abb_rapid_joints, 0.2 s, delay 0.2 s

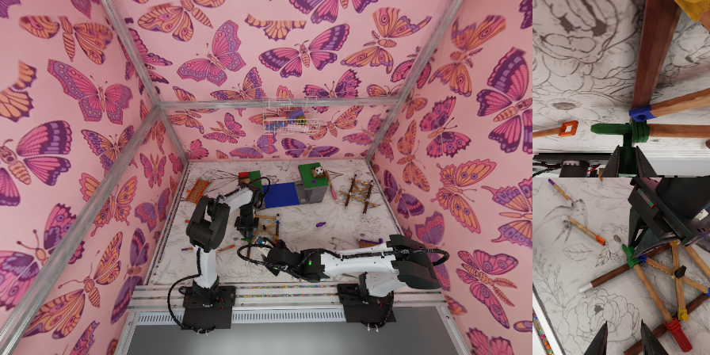R joints 81 88 51 -10 24 14, 130 81 118, 49 56 -66, 81 -58 10, 28. L joints -27 113 77 -77 9 -19, 225 163 47, -41 3 -91, -10 -100 1, 13. Camera -121 73 886, 64 0 -77, -2 -100 -1
T_ROB_R: MoveAbsJ [81.2,87.7,51.2,-9.7,23.7,14.3], vmax, fine, tool0;
T_ROB_R: g_MoveTo 28.2;
T_ROB_L: MoveAbsJ [-26.8,113.0,77.3,-77.0,8.6,-19.1], vmax, fine, tool0;
T_ROB_L: g_MoveTo 13.1;

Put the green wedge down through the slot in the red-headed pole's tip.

T_ROB_R: g_MoveTo 29.6;
T_ROB_L: MoveAbsJ [-26.8,112.6,77.2,-76.5,8.4,-19.2], vmax, fine, tool0;
T_ROB_L: g_MoveTo 0.0;
